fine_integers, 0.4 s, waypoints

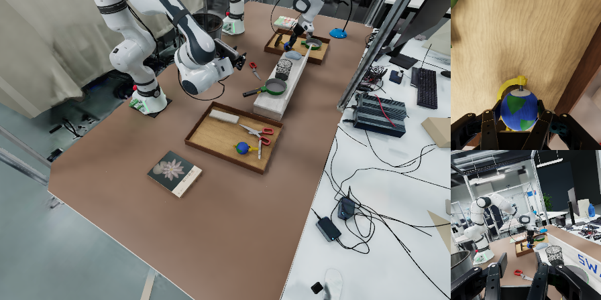R 441 -300 347, 10 99 -6, 96 -11 -25, 50. L 491 439 36, -34 -9 -94, 24 -97 0, 63. Camera 839 -1129 866, -29 49 -82, 87 49 -1
44069,-29974,34664,-14336,-9993,-10652,5029,49067,43933,3553,30247,3645,-5516,6262

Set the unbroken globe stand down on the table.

43081,-23917,34251,-16294,-12364,-9735,6195,48383,41106,8850,29675,1622,-5026,2290
